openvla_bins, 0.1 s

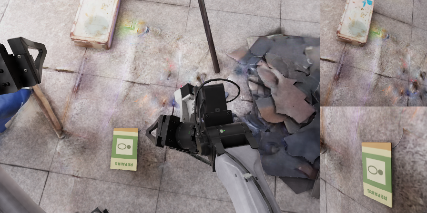R 1 67 701, -61 6 79, 77 28 58, 59. L -229 -83 477, 19 -47 86, 95 -12 -28, 84. Camera 809, 0 -35 -94

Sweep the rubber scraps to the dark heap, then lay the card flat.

done
